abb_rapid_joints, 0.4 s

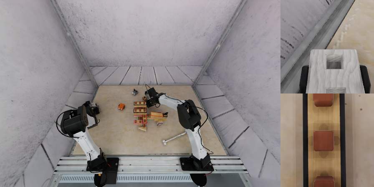R joints 31 132 101 -31 0 1, 472 -26 32, 39 22 -89, 50 -87 0, 57. L joints 26 119 40 54 1 0, 426 513 31, 82 39 -42, 43 -90 0, 83. Camera -43 62 784, 65 0 -76, 0 -100 0
T_ROB_R: MoveAbsJ [31.2,131.8,100.8,-31.4,0.1,0.9], vmax, fine, tool0;
T_ROB_R: g_MoveTo 56.9;
T_ROB_L: MoveAbsJ [26.3,119.0,40.1,54.3,1.1,0.1], vmax, fine, tool0;
T_ROB_L: g_MoveTo 83.1;

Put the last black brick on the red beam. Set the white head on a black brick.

T_ROB_R: MoveAbsJ [31.2,134.6,103.5,-28.2,0.1,0.9], vmax, fine, tool0;
T_ROB_R: g_MoveTo 57.4;
T_ROB_L: MoveAbsJ [25.7,122.2,44.9,53.2,1.2,0.1], vmax, fine, tool0;
T_ROB_L: g_MoveTo 83.9;
